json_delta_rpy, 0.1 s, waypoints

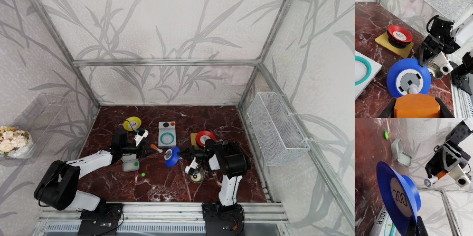R 274 -86 103, 9 99 -7, 2 7 100, 3. L 278 57 154, 12 -95 -30, -83 -26 50, 45. Camera -107 -85 905, 63 1 -78, 1 -100 -1

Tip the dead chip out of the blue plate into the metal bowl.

{"right": {"position": {"x": -0.8, "y": -0.7, "z": -0.9}, "rotation": {"roll": -0.1, "pitch": 0.0, "yaw": -0.1}, "grip": 0.00}, "left": {"rotation": {"roll": -0.1, "pitch": -0.7, "yaw": 0.1}, "grip": 0.00}}
